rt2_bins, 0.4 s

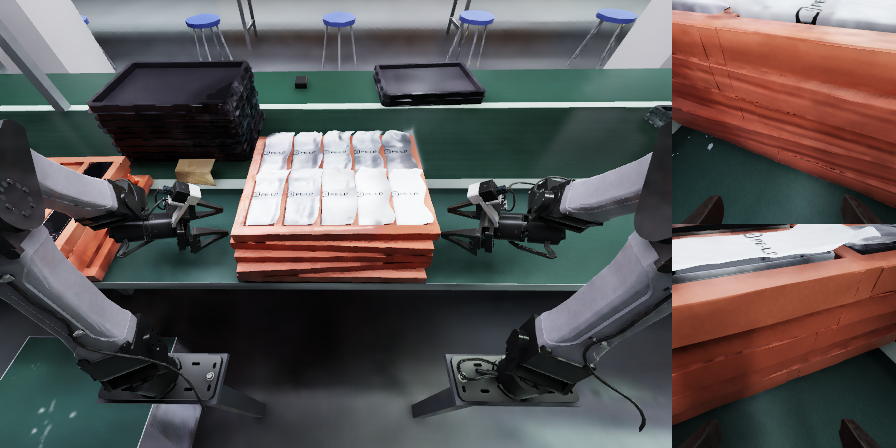R 303 -258 69, 39 85 -36, 92 -40 5, 72. L 312 272 62, 38 -86 -35, -92 -39 -4, 70. Camera -84 -8 561, 61 1 -79, 1 -100 -1

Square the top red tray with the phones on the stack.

0 89 140 149 132 117 110 5 88 114 149 123 118 143 20
